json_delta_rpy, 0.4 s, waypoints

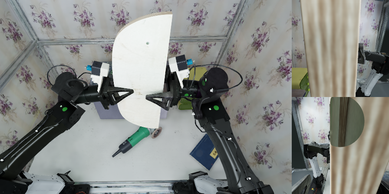R 213 -88 537, 4 99 11, 100 -4 0, 95. L 216 -22 517, -2 -98 18, -100 3 7, 21. Camera -133 -69 887, 65 -1 -76, -2 -100 0

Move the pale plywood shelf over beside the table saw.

{"right": {"position": {"x": 14.1, "y": -35.7, "z": -33.5}, "rotation": {"roll": -2.8, "pitch": 8.0, "yaw": 4.3}, "grip": 1.00}, "left": {"position": {"x": -12.9, "y": 42.7, "z": 32.5}, "rotation": {"roll": -4.3, "pitch": -5.4, "yaw": 0.7}, "grip": 0.00}}
